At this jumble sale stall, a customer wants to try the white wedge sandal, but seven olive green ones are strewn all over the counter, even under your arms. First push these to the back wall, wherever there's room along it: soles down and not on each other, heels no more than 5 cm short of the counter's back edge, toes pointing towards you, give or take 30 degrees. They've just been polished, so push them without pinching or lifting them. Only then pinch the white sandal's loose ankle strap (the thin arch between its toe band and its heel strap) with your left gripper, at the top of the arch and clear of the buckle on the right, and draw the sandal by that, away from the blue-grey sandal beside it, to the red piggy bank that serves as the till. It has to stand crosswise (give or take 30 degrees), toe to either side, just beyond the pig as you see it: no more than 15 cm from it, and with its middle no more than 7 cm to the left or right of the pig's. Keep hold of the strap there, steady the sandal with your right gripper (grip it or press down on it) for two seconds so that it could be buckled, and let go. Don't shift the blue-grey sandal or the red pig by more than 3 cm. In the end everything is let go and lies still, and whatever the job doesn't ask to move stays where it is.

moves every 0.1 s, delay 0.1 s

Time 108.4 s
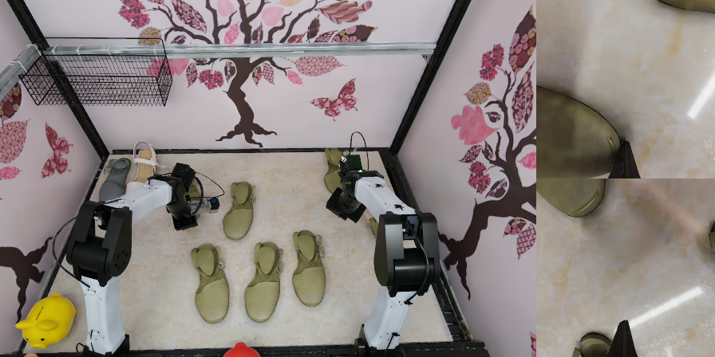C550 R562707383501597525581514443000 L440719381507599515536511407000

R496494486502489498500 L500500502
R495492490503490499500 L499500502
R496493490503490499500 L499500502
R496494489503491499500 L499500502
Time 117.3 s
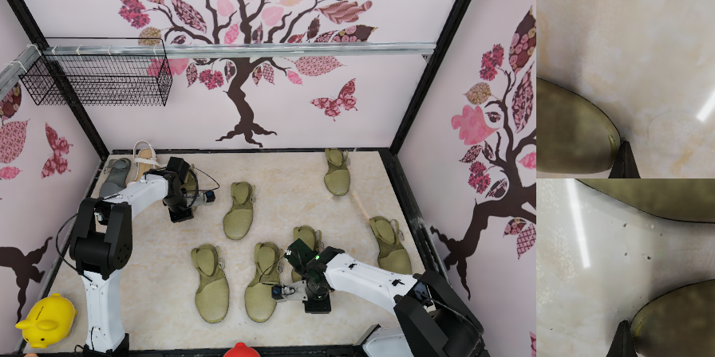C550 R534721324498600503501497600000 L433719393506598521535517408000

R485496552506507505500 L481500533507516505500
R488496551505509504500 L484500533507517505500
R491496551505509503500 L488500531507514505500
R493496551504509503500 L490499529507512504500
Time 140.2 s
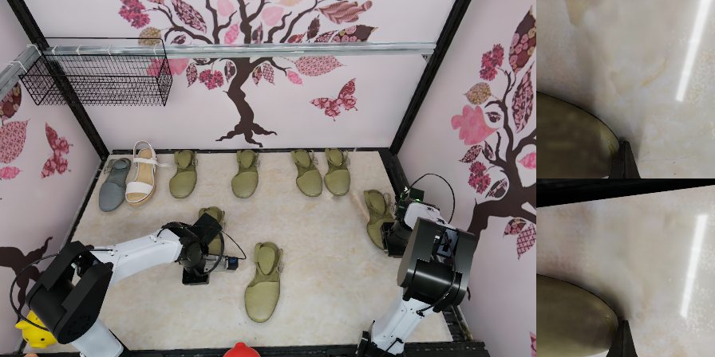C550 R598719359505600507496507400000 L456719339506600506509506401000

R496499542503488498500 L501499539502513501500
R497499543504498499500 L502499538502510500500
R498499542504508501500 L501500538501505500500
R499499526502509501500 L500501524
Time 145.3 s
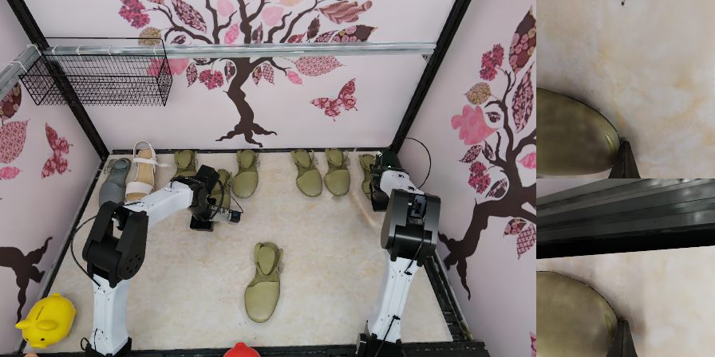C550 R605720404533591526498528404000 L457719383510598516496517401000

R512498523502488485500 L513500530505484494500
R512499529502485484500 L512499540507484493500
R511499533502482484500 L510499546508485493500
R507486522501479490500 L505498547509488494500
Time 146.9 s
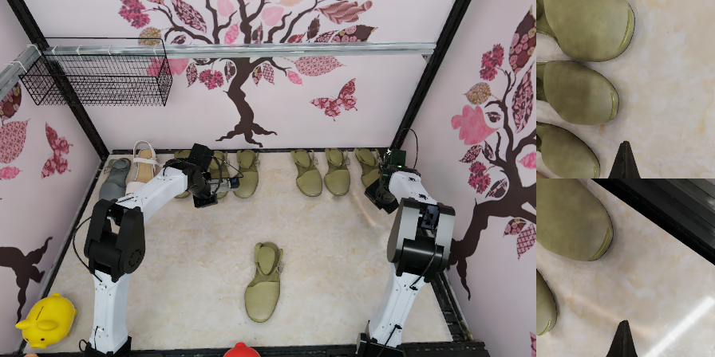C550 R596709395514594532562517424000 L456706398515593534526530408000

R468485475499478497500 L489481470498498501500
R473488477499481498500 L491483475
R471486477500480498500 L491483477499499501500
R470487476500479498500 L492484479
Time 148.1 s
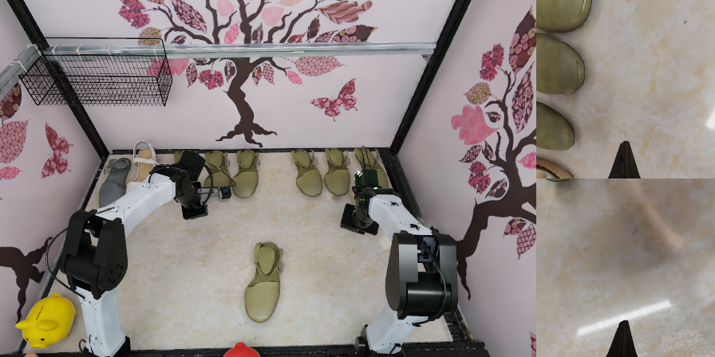C550 R570707370506596528595503470000 L451702384513595527527523407000

R471492475503479499500 L499490499503500500500
R473493477503481499500 L499490499503500500500
R471492476503480499500 L499490499503500500500
R471492475504479499500 L499490499503500500500
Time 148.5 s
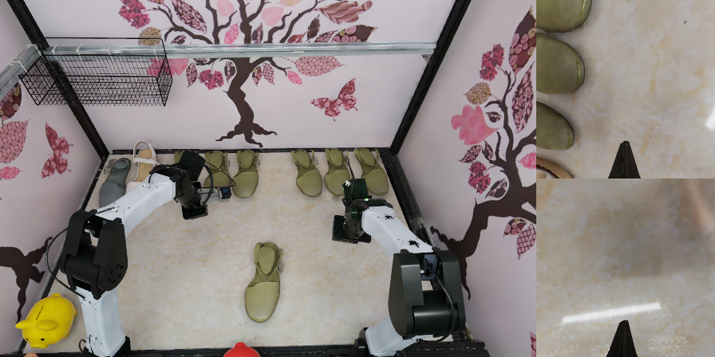C550 R563706363503596529599501485000 L451702384513595527527523407000

R475494476503482500500 L499490500503500500500
R474495474503481500500 L499491500503500500500
R472495473503480500500 L499494500
R474496475502482500500 L499497500
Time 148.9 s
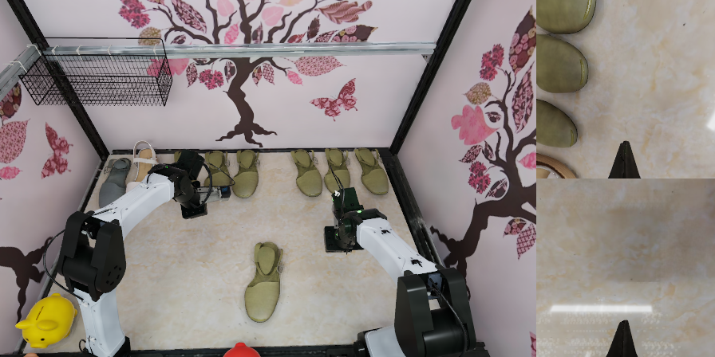C550 R555706356500595530600499504000 L451701384513595529527524407000

R473495474502481500500 L499498500
R473496473502480500500 L499497500
R476498474502482500500 L499497500
R475497472501481500500 L499497500
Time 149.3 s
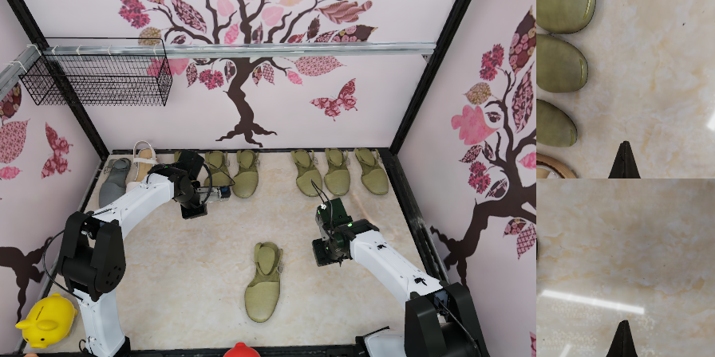C550 R546705348495595531597498524000 L451701384513595528527524407000

R474497471501481501500 L499497501
R477498475501483501500 L499497501
R477498472501482501500 L500497501
R474498471500481501500 L500497501
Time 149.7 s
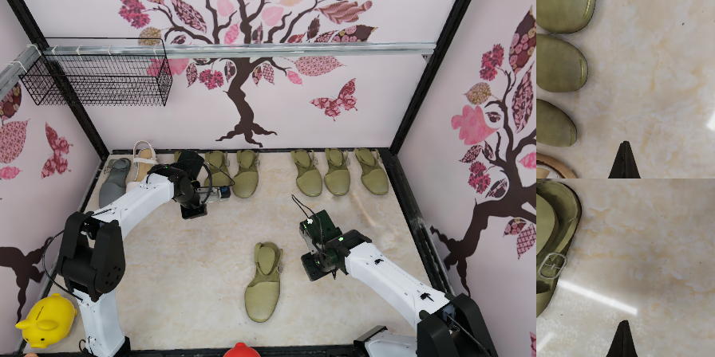C550 R537705339489595529590497543000 L451701383513595528527524407000

R477498474500483501500 L499497501
R477498472500483501500 L499497501
R476499470500482501500 L499497501
R478499473500483502500 L500498501
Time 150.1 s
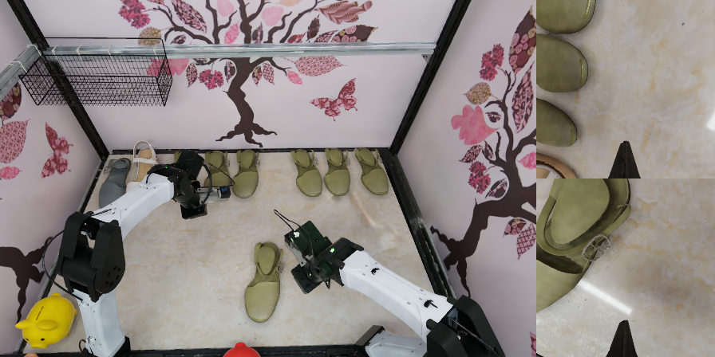C550 R529705332485595527582496558000 L451700383513595529527524407000

R477499473500483502500 L499498501
R476499472499482502500 L499498501
R478498474499484502500 L499498502
R476498472499483502500 L499499502
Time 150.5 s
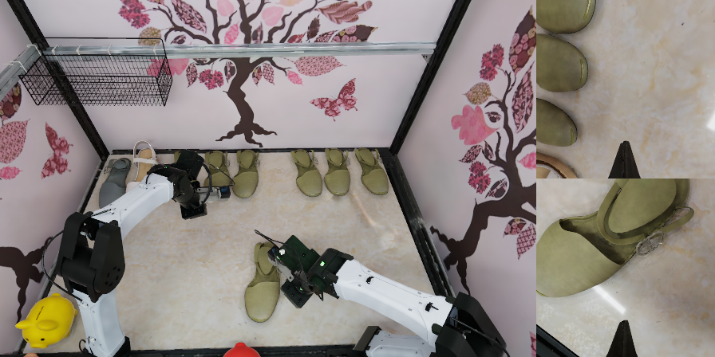C550 R521705323481595523569496572000 L451700383513595529527524407000

R473498471499481502500 L499498502
R475498475499483502500 L500499502
R473497475499483502500 L500499502
R468494475499482503500 L500498502
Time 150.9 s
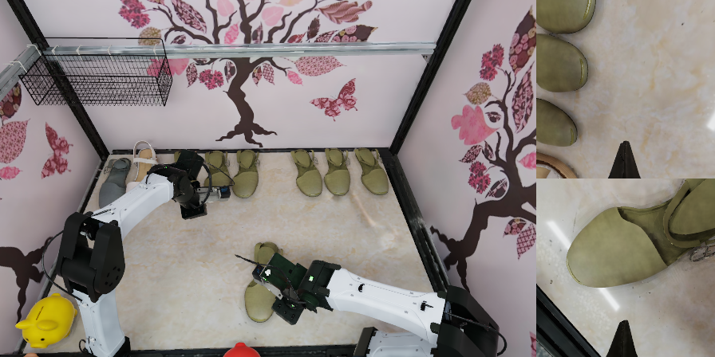C550 R515707314480596518553496584000 L451700383513595529527524407000

R469492478500483504500 L499499502
R467492477500482504500 L499498502
R466492475500481504500 L499498502
R467492477499483505500 L500499502
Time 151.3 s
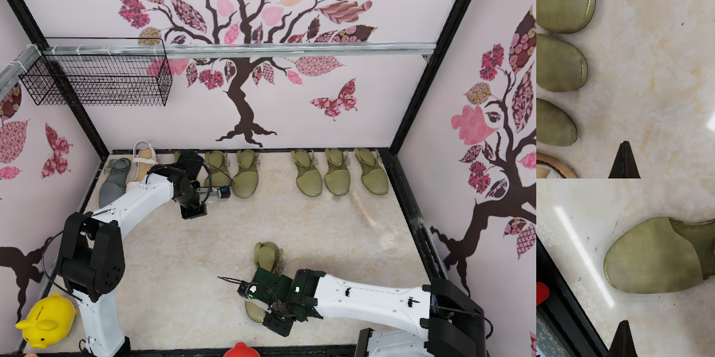C550 R508707307479597514539495592000 L451700383513595529527524407000

R470501480499482502500 L500499502
R474508484498482499500 L499499502
R477509487498484499500 L499499502
R482510493498488499500 L499498502
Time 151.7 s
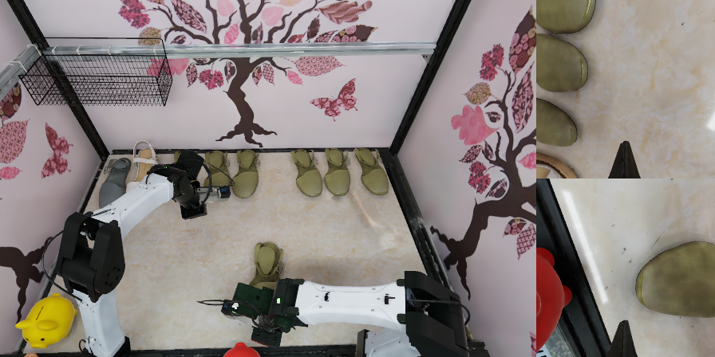C550 R501711301482598510522495597000 L451700383513595529527524407000

R487507499498491500500 L500498502
R488508501498493499500 L500499502
R490507501498494500500 L500498502
R490503501498495501500 L499498502
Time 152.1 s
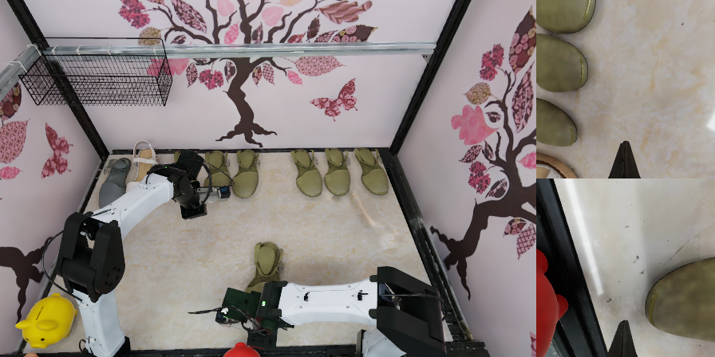C550 R500717300489599507514494599000 L451700383513595529527524407000

R491500502498496502500 L499498502
R491500503498497502500 L499499502
R492501504498498502500 L500499502
R492502505497499501500 L500498502
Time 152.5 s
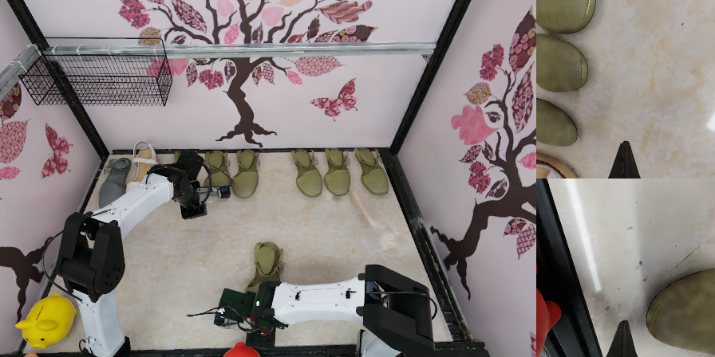C550 R499718301491599507511494599000 L451700383513595529527524407000

R492502505 L500498502
R492499504498499502500 L499499502
R493497501498499503500 L499499502
R493495500498499504500 L499499502
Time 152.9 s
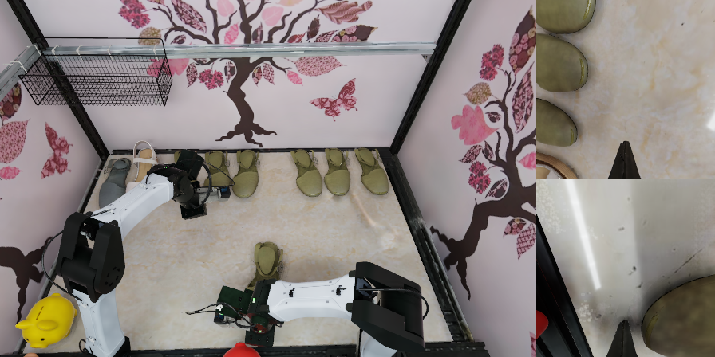C550 R499720302493600506511494599000 L451700383513595529527524407000

R493495500498499504500 L499498502
R493495500498499504500 L499499502
R493495500498499504500 L500498502
R493495500498499503500 L500498502
R493495500498499503500 L500498502
R494495500498499503500 L500499502
R494495500498499503500 L500499502
R495495499498499503500 L500499502
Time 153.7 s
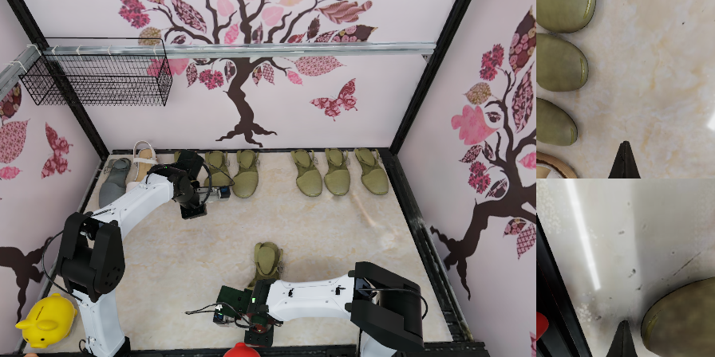C550 R499720302493600506511494599000 L451700383513595529527525407000

R495495499498499503500 L500498502
R495495500498499503500 L500498502
R495495500498500503500 L500499501
R495495499498499503500 L500499501
R495495499498500503500 L500499502
R495495499498500503500 L500499502
R495495499498500503500 L500499502
R495495499498500503500 L501499502
R497497511498501503500 L501499502
R499499522498503502500 L500499502
R498499534499506501500 L500499502
R495500537499506501500 L500499502
R496500538500505501500 L501499502
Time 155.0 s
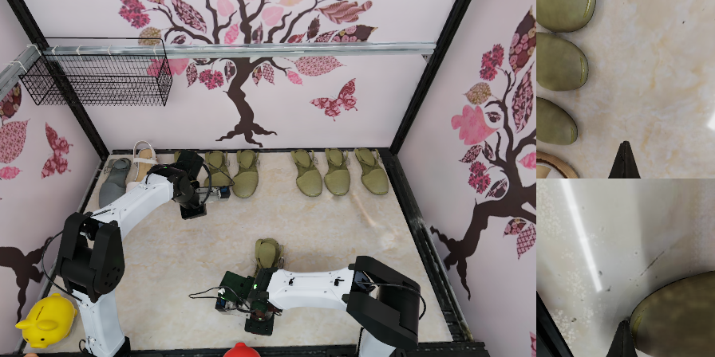C550 R499720312492600506518496598000 L451700383513595529527525407000

R499499537500503501500 L500499502
R501498537 L500499502
R501498538501498501500 L500499502
R501498524501497500500 L501499502
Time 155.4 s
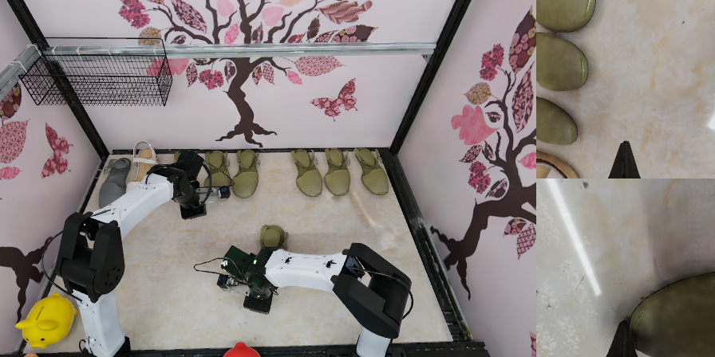C550 R498720325491599507524495597000 L451700383513595529527525407000

R502499521500496500500 L501499502
R502499519500495500500 L500499502
R502500522501496500500 L500499502
R503500517 L500499502
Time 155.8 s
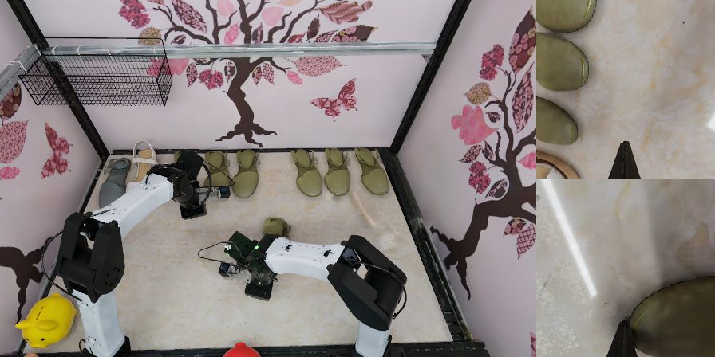C550 R499720331491599508522494597000 L451700383513595529527525407000

R502500513500497500500 L501499501
R501500512500496500500 L501499502
R501500513
R502500512
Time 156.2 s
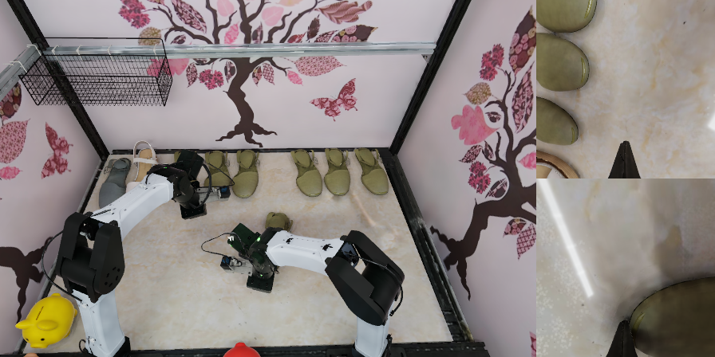C550 R499720335491599509521493598000 L451700383513595529527525407000

R502500509
R502500509500498500500
R502500509
R501501507
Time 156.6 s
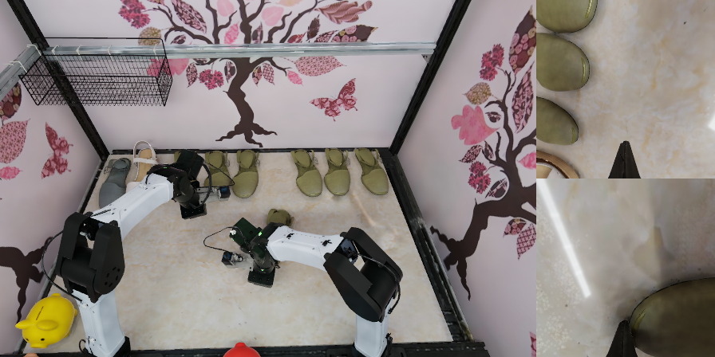C550 R500719339491599509520493598000 L451700384513595529527525407000

R501501505
R500501503
R500500502
hold
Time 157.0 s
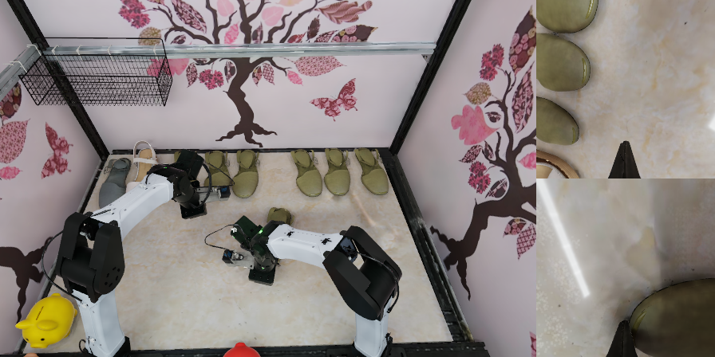C550 R500720340491599509519493598000 L451700384513595530527525407000

R497500498499505501500
R493499495498512501500
R489499497498517502500
R486499500498520503500
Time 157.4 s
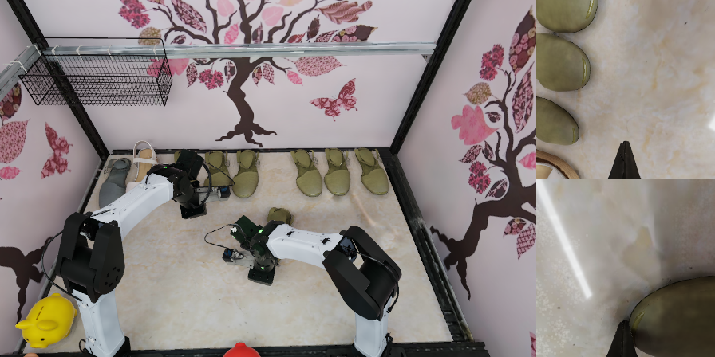C550 R500719340491599510525493597000 L451700384513595530527525407000

R489500500498515502500
R494501499498509501500
R504501507499503500500
R511501515500499499500
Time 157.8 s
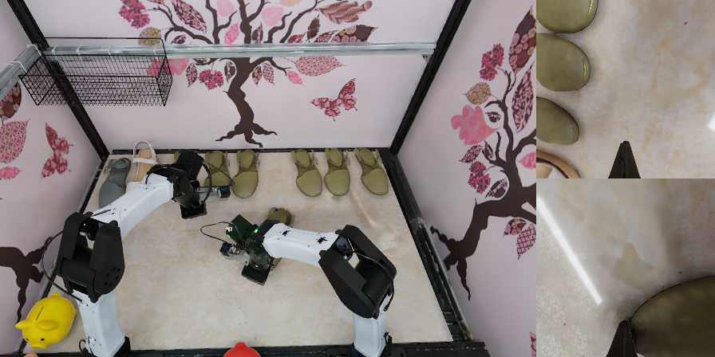C550 R497719341490599510538494592000 L451700384513595530527525407000

R518501524501496499500
R524501532502493498500
R525500535502489498500
R523500536503486498500
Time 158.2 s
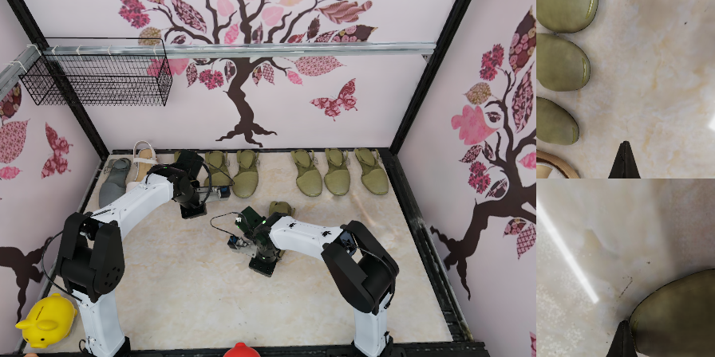C550 R503719348491599511537493593000 L451700384513595530527525407000

R521500535503482497500
R520501535503479497500
R512501523502483497500
R510501521502484498500
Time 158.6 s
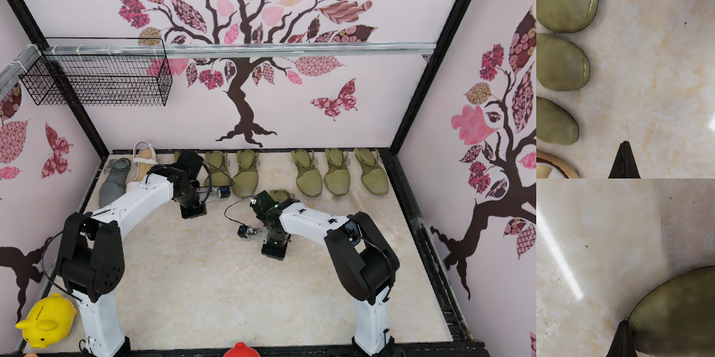C550 R510719360491599513525489596000 L451700384513595530527525407000

R508500519502485498500
R508500521502486498500
R507501517501490499500
R506501514501492499500
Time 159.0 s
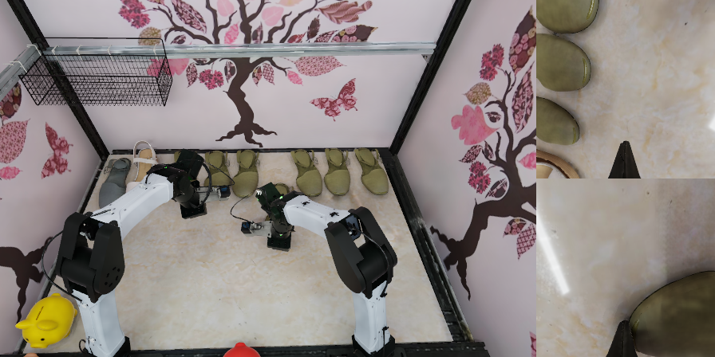C550 R512719367491599515511486598000 L451700384513595530527525407000

R504501511501492499500
R503501511501493499500
R503501511501494499500
R503501511501495499500
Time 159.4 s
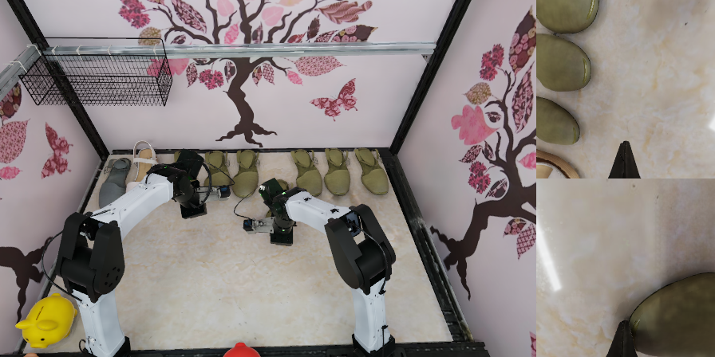C550 R513719370491598515506485599000 L451700384513595530527526407000

R504502510501495499500
R504501510501496499500
R504501509500496499500
R503501507
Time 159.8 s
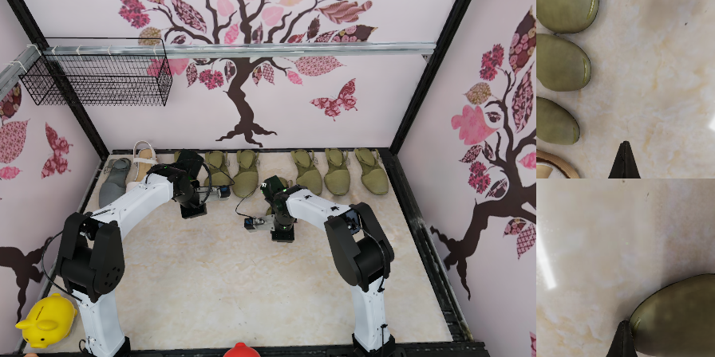C550 R514719373491598516502484599000 L451700384513595530527526407000

R502501504
R502502501
R502502500
R502502500
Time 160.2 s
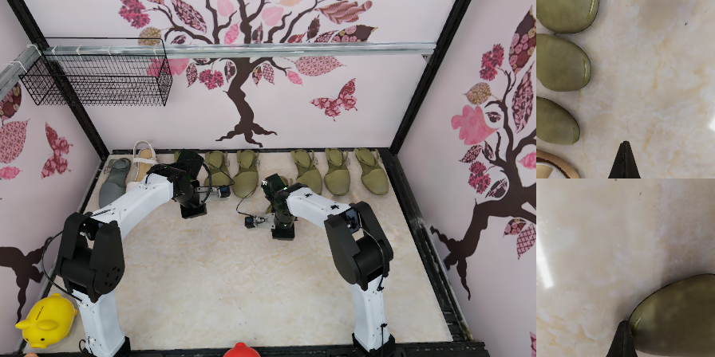C550 R514719374490598516500483599000 L451700384513595530527526407000

R502502500
R502502500
R502502500
R502502500
R501502500
hold
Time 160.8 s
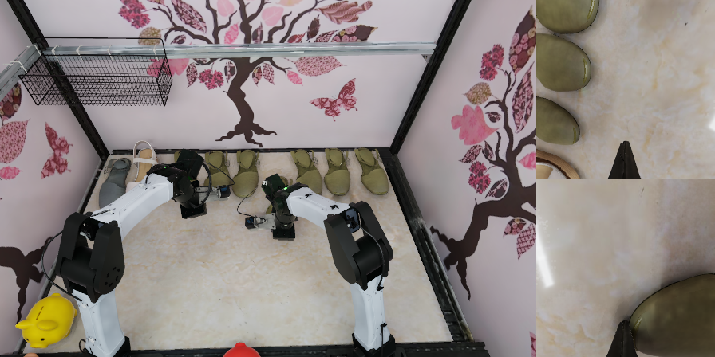C550 R514719374491598516500484599000 L451700384513595530527526407000

hold
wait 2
R501499512502501501500 L494498503501492498540
R503499523503502501500 L489497507502484497540
R504499536504502502500 L485495511503477495540
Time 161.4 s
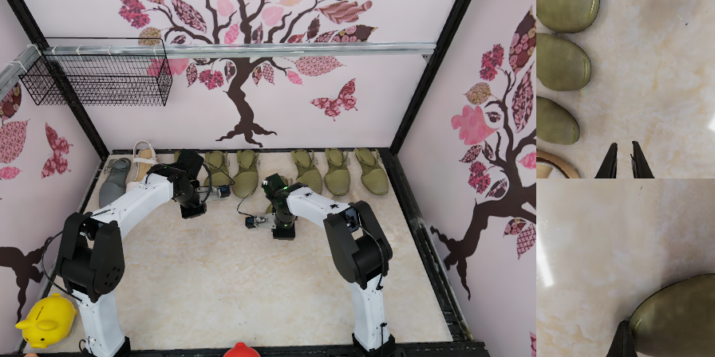C550 R514719375491598516500484599000 L451700384513594530530526408027

R505499541505501502500 L481494513503473494520
R505499542506499501500 L480493514504471493512
R503499540507496501500 L480492514504470493500
R501499540508493501500 L481492514505470493500
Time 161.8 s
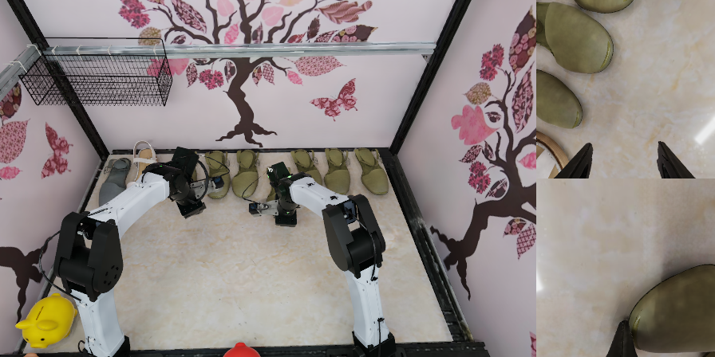C550 R516719389490597521503479598000 L446699387509593535551526418059

R501499541509491500500 L481491515506470493500
R499498543510491500500 L481490516507470492500
R497498545511491501500 L480489516507470492500
R496497541512493501500 L480489516507470492500
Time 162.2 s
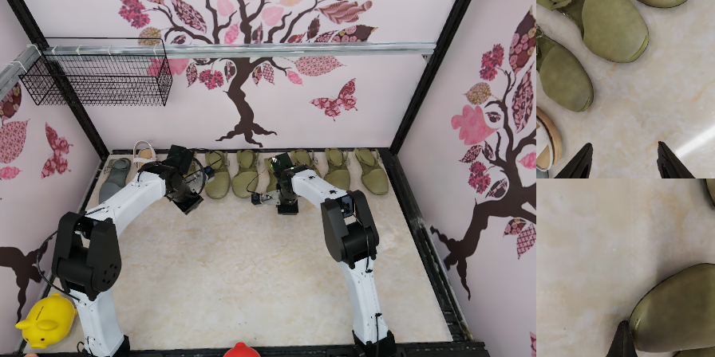C550 R517720401488595527496472596000 L442698390505592540572524436059

R495497537512494502500 L480488517508470492500
R496484519508497507500 L480489517508470491500
R496470506506500512500 L480490517508470491500
R498460490503502516500 L480491516508472492500
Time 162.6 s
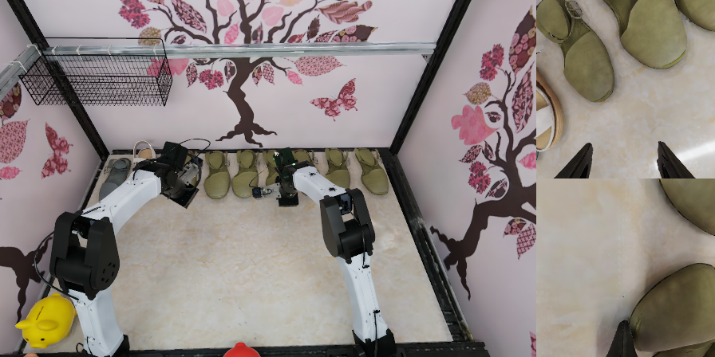C550 R517720409485593533492465593000 L437696394500589545589521459059

R499450479503503519500 L482492515508475493500
R498445476503504520500 L484495513507478494500
R497452472503504522500 L485496513506479494500
R498465466502504522500 L484496513506479494500
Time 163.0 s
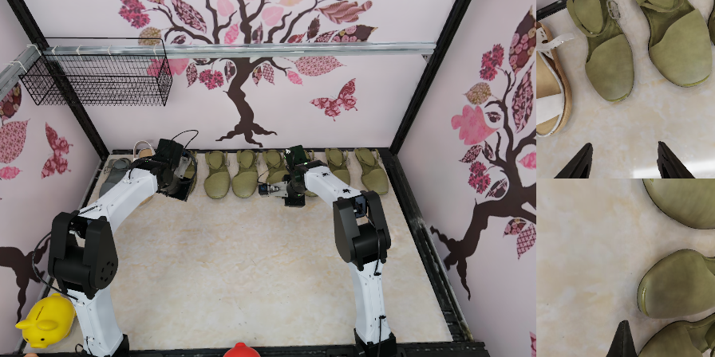C550 R520710403474591534500465594000 L433694397495587550597517480059

R500477458499503522500 L484497514506479494500
R497482472500502517500 L487501511504484496500
R496479475502502518500 L487504510504485496500
R496478472502501519500 L487505510504484496500
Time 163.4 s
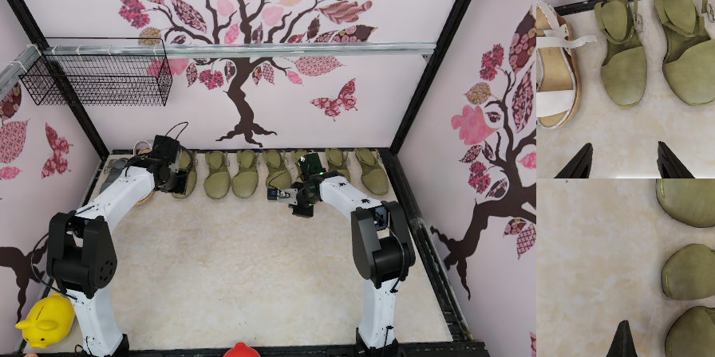C550 R522706391462587532509469595000 L431691400492584553599512497059

R500480460500501521500 L485506511504482496500
R498479471501501518500 L486506510503485497500
R497478472501500518500 L486505511504485497500
R497480468500499519500 L485504511504484496500
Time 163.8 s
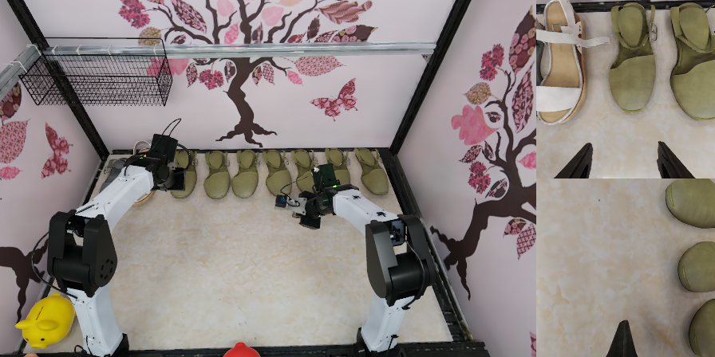C550 R525704381451582530515474595000 L428691402488583555599507510059

R500483457497499520500 L484503512505482495500
R499483467498499517500 L486504511504485496500
R497482468498498517500 L486505510504485496500
R498484464497497518500 L486505511505484496500
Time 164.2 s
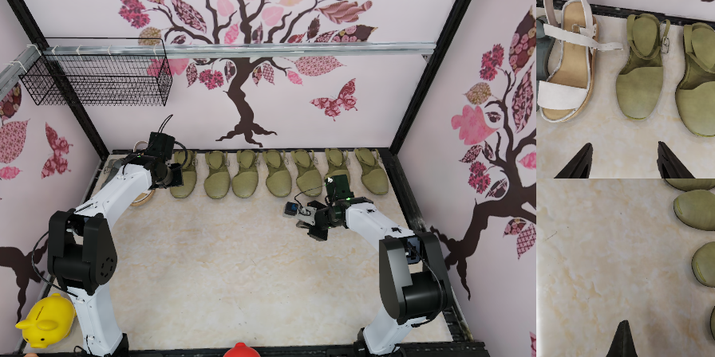C550 R527702371441576528519479596000 L426689404485581557597502523059

R501486453495497519500 L484505512506482496500
R499486462497496516500 L486505510505485497500
R496487460496494516500 L485504511505485496500
R495490456495492516500 L484503512505484496500
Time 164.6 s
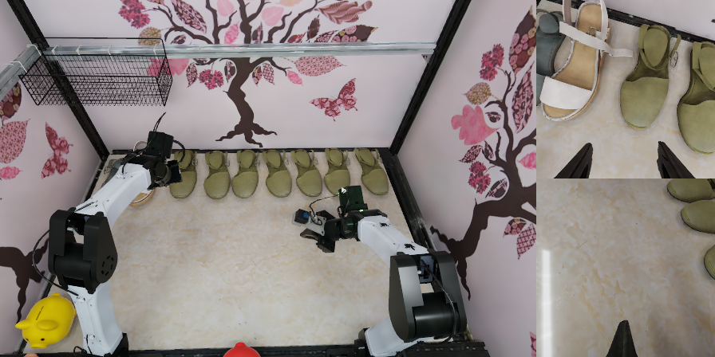C550 R529699361431568525521486597000 L424689406482579558594496535059

R497494447492491517500 L482503513506482495500
R494496443492488516500 L481504513507481495500
R489498443492486516500 L481505512507480494500
R487500445493485514500 L482504512507480494500
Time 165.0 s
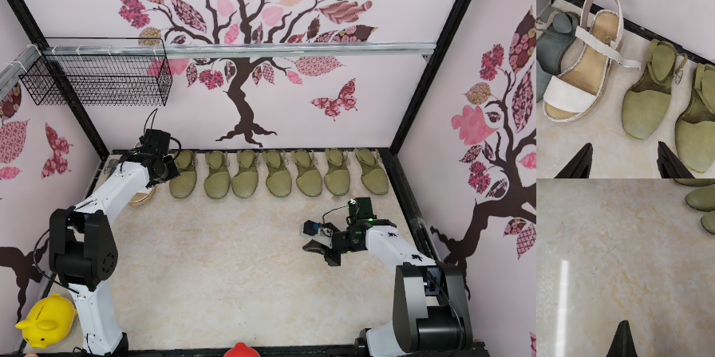C550 R530700349422561515516495599000 L420688409478577560587488547059

R487501445495484511500 L482503512507481494500
R487502444497483508500 L482503512507481495500
R487504443499482507500 L482504512507481495500
R489501455499487506500 L485505509505485497500
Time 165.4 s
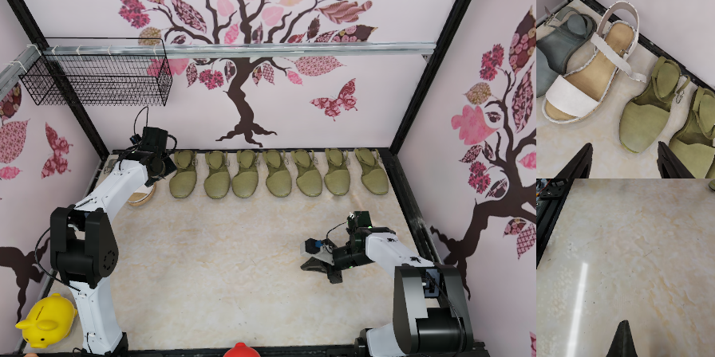C550 R528702335417556501502501600000 L417686412474575561578479559059

R491497469499491505500 L482505510507483495500
R493494482499496505500 L480504512508479494500
R494494486499497505500 L476503516511476492500
R494494487499498504500 L475504517512474491500
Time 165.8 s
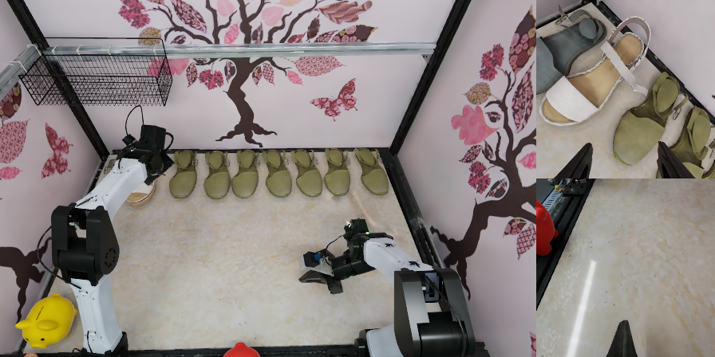C550 R527703329417556494493500600000 L414685415469572562567470568059

R494495487498498504500 L474507515512474491500
R495495488498499504500 L475508516512474491500
R495496488497499504500 L476509516513474490500
R495496488497499504500 L476511516514474490500
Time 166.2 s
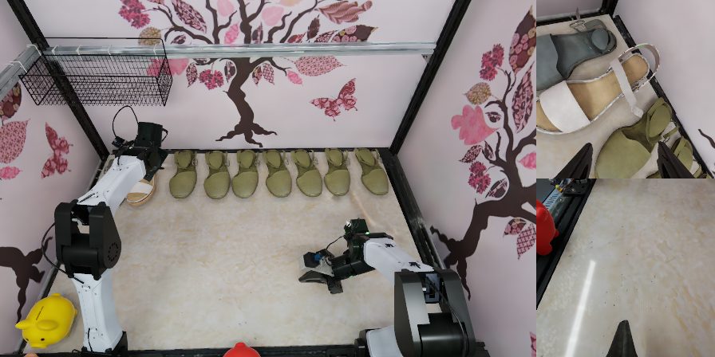C550 R527703329417556494493499600000 L409685420463569562546456577059

R495496488497499504500 L476514516514474490500
R495496488497499504500 L476515516515474490500
R495496488497499504500 L477517516515476491500
R496496489498499503500 L479517515514478492500
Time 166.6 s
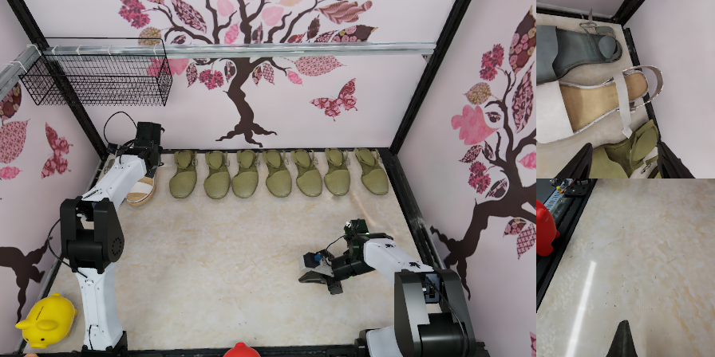C550 R526703328417555494493500600000 L404687425456565562523441578059

R497496493 L482515512511482494500
R498498496 L484513511508486496500
R499499498 L486512509504490499500
R499500498 L486512508502493500500
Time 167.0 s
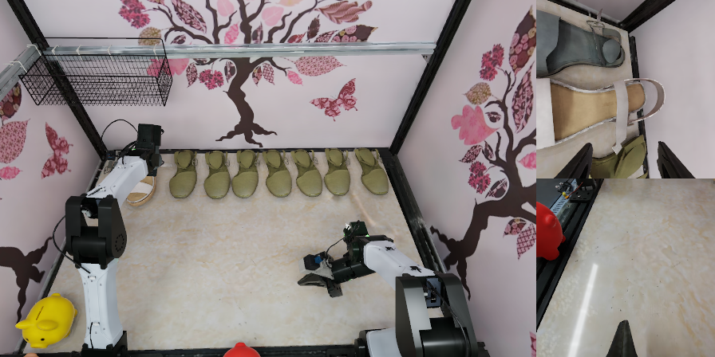C550 R526702326416553493492501600000 L400689429452562562508433573059

L487514506501494501500
L486517505500495501500
L487518505499495502500
L489516505499496502500
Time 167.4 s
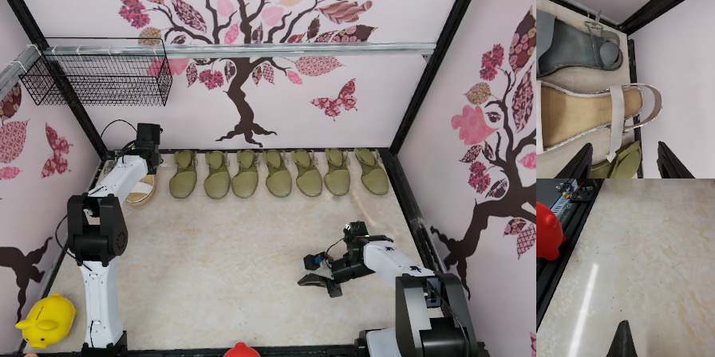C550 R526702326416553493492501600000 L399690431451561562505431572059

L490513503499496502500
L491512501499497502500
L492511500499497502500
L492511500499497502500
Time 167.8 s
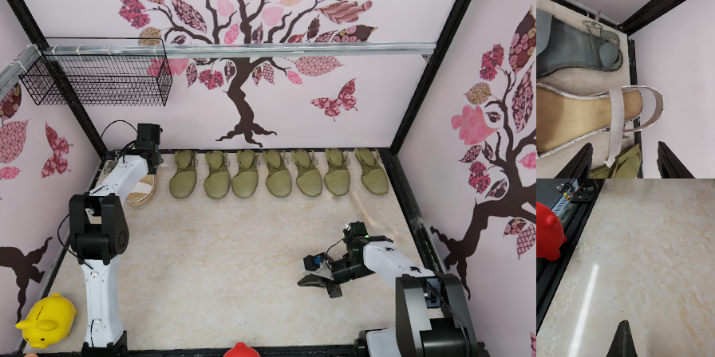C550 R526702326415553492492501600000 L398691432451561562504431572059

L492512499499497502500
L492512499498497502500
L492512499498497502500
L492512499498497502500
